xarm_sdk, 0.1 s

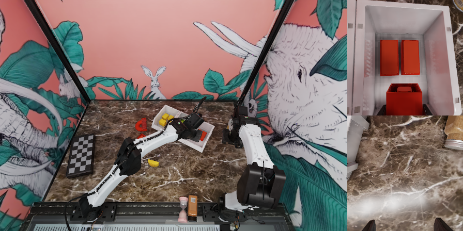R 298 -355 163, 23 -5 -97, -18 -98 1, 55. L 379 -198 101, 41 -41 -81, -53 -83 15, 31. Camera -118 -61 887, 63 -1 -77, 0 -100 1
right.set_servo_cartesian([298.1, -355.1, 162.8, 179.6, -13.5, -10.2])
right.set_gripper_position(510)
left.set_servo_cartesian([379.3, -198.0, 100.6, 169.2, -34.2, -26.3])
left.set_gripper_position(287)

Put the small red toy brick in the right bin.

right.set_servo_cartesian([298.1, -355.1, 163.1, 179.6, -13.5, -10.2])
left.set_servo_cartesian([383.3, -209.2, 84.3, 169.8, -35.5, -24.7])
left.set_gripper_position(0)
